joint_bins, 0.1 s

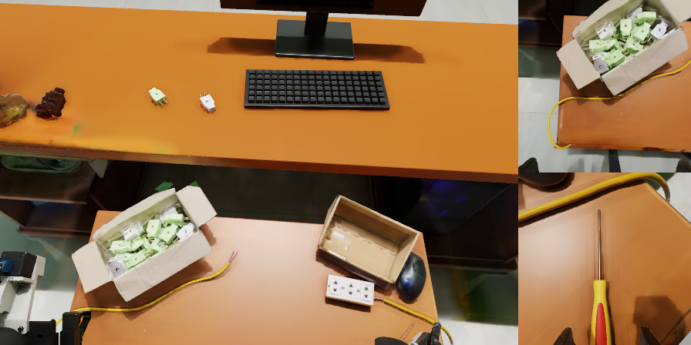R joints -3 68 26 -24 22 35, 236 -306 46, 36 -40 -84, -69 -72 4, 46. L joints 13 77 98 -83 5 10, 276 277 314, 47 2 -88, 3 -100 0, 93. Camera 250 -20 850, 46 1 -89, 4 -100 1

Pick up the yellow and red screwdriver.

128 133 125 137 128 128 126 128 128 128 128 128 128 255
